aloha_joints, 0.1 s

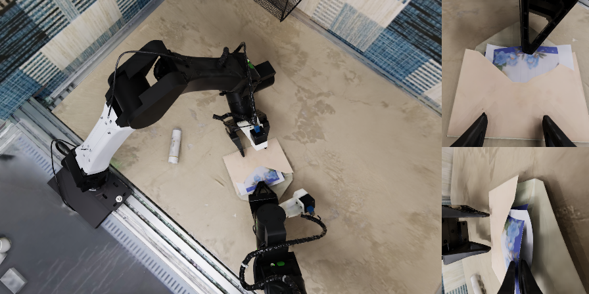R joints 47 93 24 30 8 82, 262 -49 29, 61 48 -63, -33 -57 -75, 8. L joints -20 134 94 -58 53 102, 329 35 22, -38 -71 -59, -88 47 0, 60. Camera 142 -2 771, 17 14 -98, 64 -77 1
[-0.356, 2.345, 1.642, -1.018, 0.926, 1.788, 0.65, 0.827, 1.627, 0.420, 0.529, 0.143, 1.426, 0.08]

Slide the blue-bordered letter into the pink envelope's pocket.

[-0.368, 2.351, 1.625, -1.000, 0.890, 1.787, 0.64, 0.834, 1.688, 0.457, 0.543, 0.182, 1.433, 0.05]
